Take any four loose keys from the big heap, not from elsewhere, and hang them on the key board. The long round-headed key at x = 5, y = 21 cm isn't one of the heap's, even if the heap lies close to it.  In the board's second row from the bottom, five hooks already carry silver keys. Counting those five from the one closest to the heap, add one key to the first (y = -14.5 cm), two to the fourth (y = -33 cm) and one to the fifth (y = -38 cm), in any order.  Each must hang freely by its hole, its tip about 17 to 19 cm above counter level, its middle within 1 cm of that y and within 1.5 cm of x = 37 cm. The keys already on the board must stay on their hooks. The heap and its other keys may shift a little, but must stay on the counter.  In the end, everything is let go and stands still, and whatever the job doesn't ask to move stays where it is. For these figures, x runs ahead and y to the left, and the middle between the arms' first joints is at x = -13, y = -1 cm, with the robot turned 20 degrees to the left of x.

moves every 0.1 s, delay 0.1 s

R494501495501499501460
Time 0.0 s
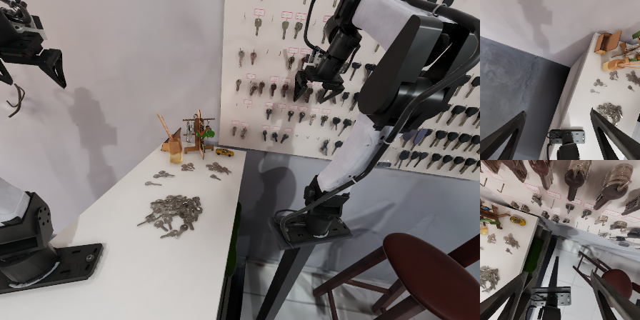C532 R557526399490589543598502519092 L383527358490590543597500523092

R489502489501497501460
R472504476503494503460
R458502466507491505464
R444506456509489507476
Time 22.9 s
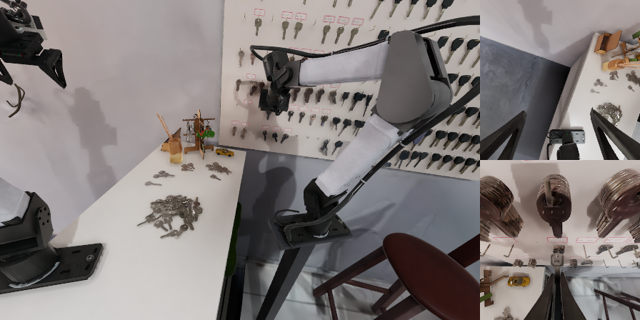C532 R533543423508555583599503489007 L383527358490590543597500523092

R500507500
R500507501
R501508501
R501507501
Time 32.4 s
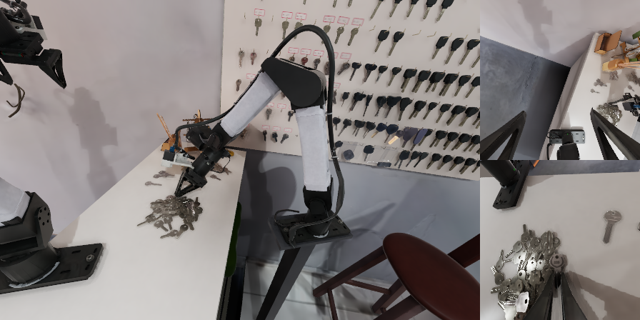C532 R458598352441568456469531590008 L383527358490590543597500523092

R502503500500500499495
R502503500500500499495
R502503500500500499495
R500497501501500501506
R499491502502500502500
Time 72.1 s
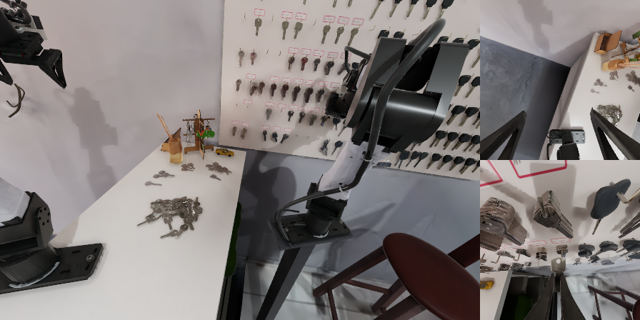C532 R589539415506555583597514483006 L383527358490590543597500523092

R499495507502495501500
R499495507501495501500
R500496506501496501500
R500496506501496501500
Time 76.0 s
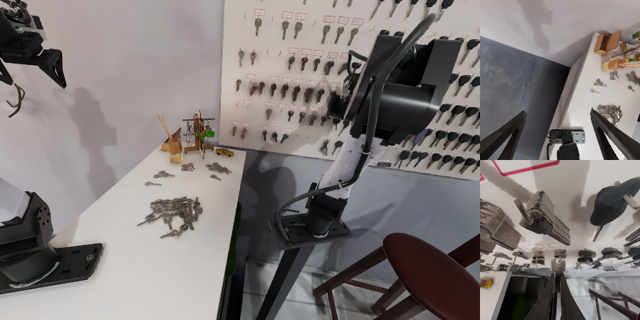C532 R591541418502554584598516488006 L383527358490590543597500523092

R500504500
R500505500
R500506500
R500503500
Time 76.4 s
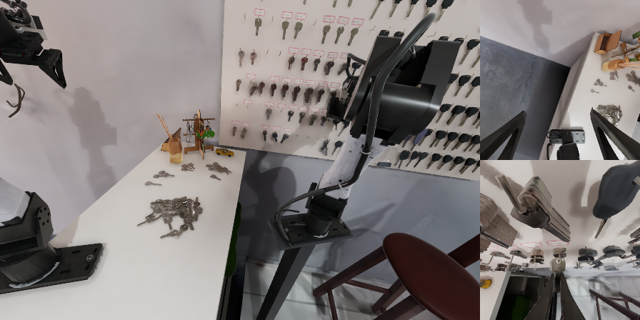C532 R591543418502554584598516488006 L383527358490590543597500523092

hold
hold
R500498500
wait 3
R500499500500500500517
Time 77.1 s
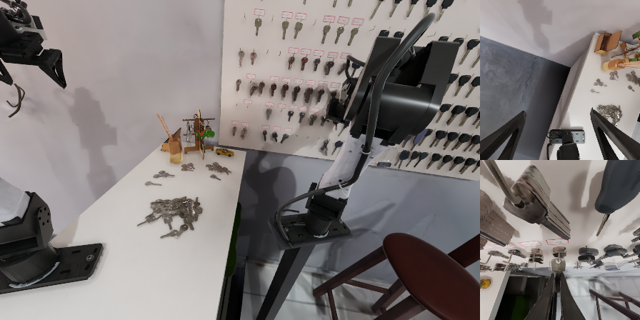C532 R591544418502554584598516488006 L383527358490590543597500523092

R500498500500500500517
R500499500500500500510
hold
hold
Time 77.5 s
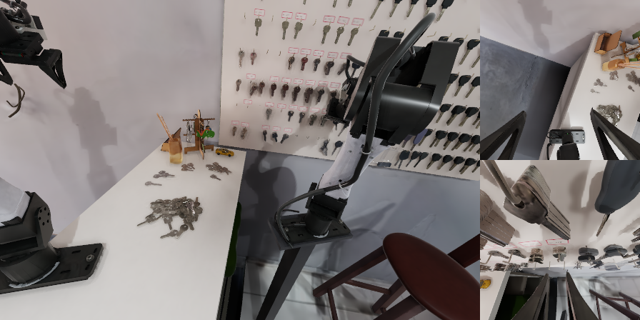C532 R591544418502554584598516488022 L383527358490590543597500523092

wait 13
R500498501
R500498501
R501498501
R501498501
R501498501
R500498501
hold
hold
hold
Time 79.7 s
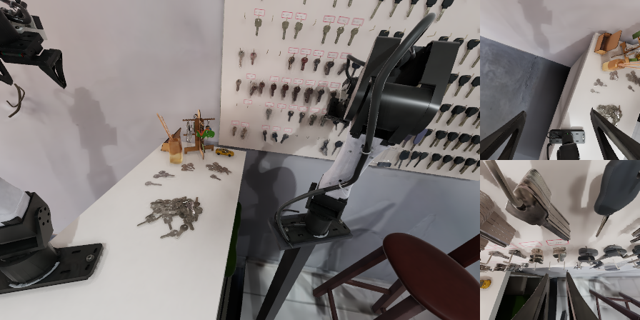C532 R591543418502554584598516488022 L383527358490590543597500523092

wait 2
R499499493500500498500
R499497486501500496500
R497492469501500492500
R495490455502500490500
R494495453501500491500
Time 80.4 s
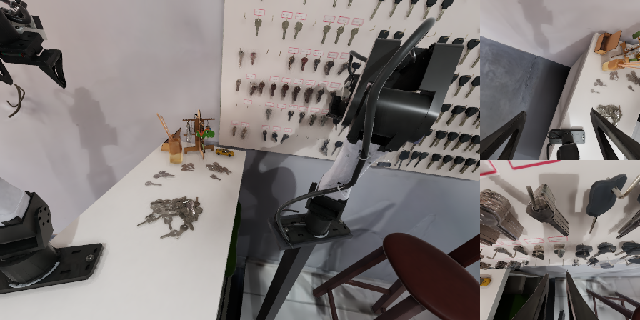C532 R590539413505553585599512487022 L383527358490590543597500523092

R493500459500499493500
R494507473498498496500
R495511482498497499500
R496513491498497500500
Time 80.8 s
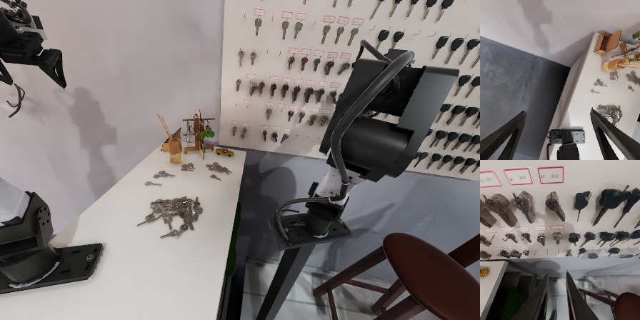C532 R589534400510550586599504486022 L383527358490590543597500523092

R496514494497498501500
R495514496497498502500
R497514497498499502500
R497513498
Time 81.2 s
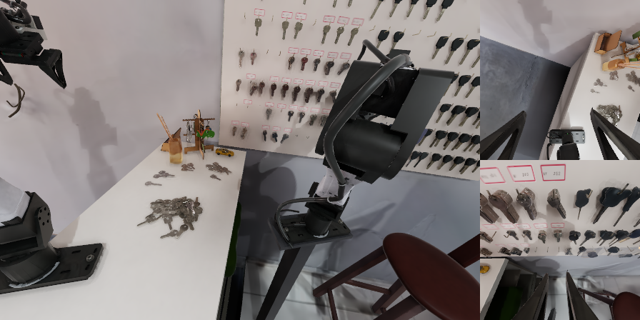C532 R589534399509550586599503488022 L383527358490590543597500523092

R498513497
R499509498
R499505499
R499502500
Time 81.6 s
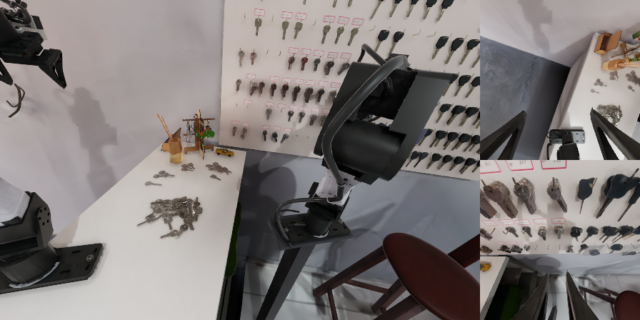C532 R589537398508552585599504488022 L383527358490590543597500523092

hold
hold
hold
hold
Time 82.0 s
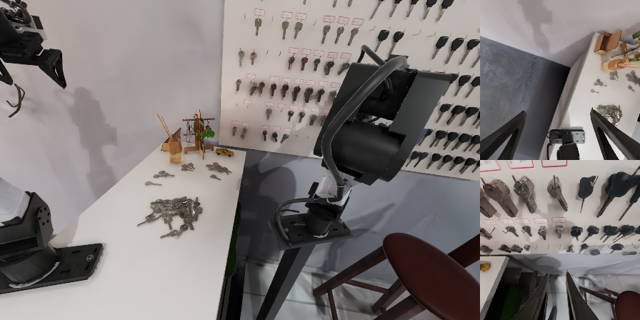C532 R588538398508551585599504488022 L383527358490590543597500523092

hold
hold
hold
hold
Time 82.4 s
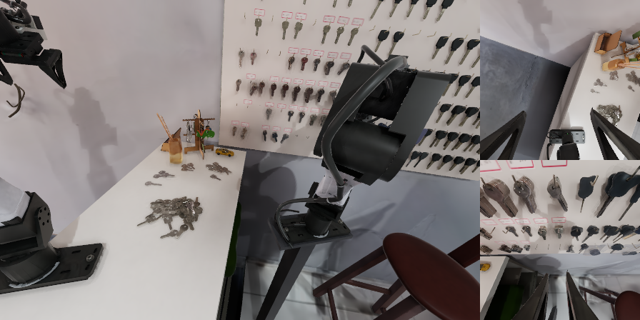C532 R588538398508551585599504488022 L383527358490590543597500523092

hold
hold
hold
hold
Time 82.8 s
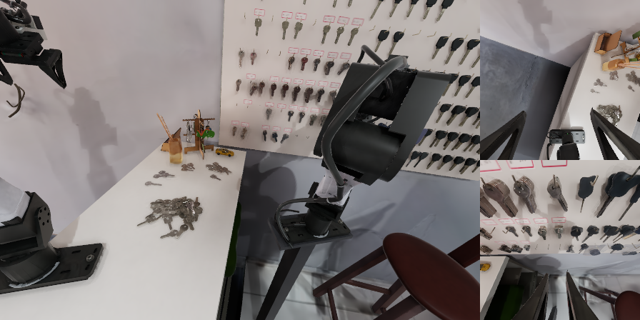C532 R588538398508551585599504488022 L383527358490590543597500523092

hold
hold
hold
hold
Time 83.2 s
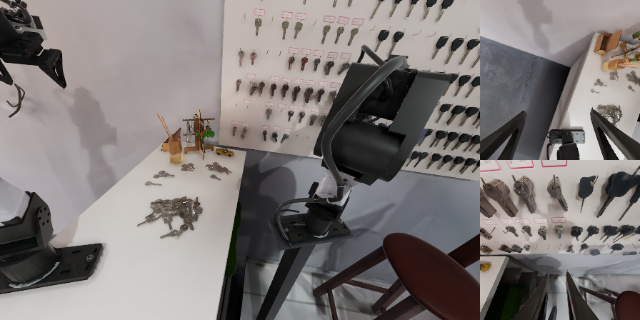C532 R588538398508551585599504488022 L383527358490590543597500523092

done
